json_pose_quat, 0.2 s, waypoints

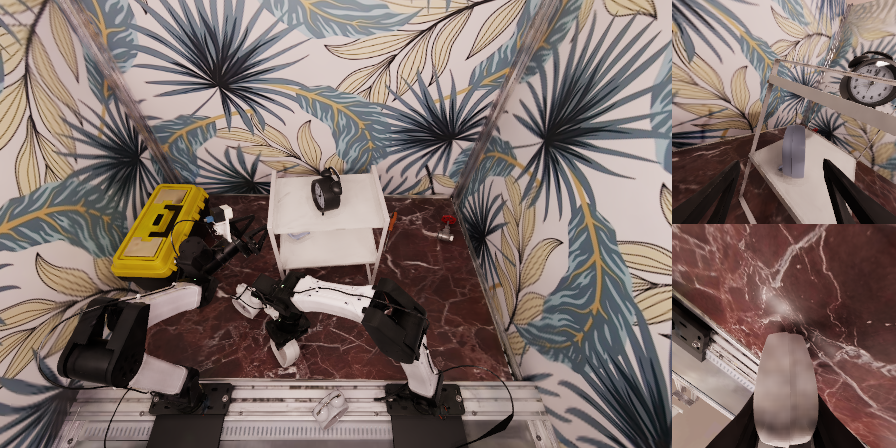R 126 67 73, -26 20 -94, 56 -76 -32, 39. L 398 150 257, 74 -67 9, -66 -68 31, 83. Camera -104 -67 889, 62 -1 -78, 0 -100 1
{"right": {"position": [0.126, 0.067, 0.073], "rotation": [0.139, -0.934, -0.315, 0.092], "gripper": 0.039}, "left": {"position": [0.398, 0.150, 0.257], "rotation": [0.374, 0.659, -0.140, 0.638], "gripper": 0.083}}

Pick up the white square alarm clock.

{"right": {"position": [0.126, 0.066, 0.091], "rotation": [0.140, -0.935, -0.313, 0.092], "gripper": 0.019}, "left": {"rotation": [0.374, 0.659, -0.139, 0.638], "gripper": 0.084}}
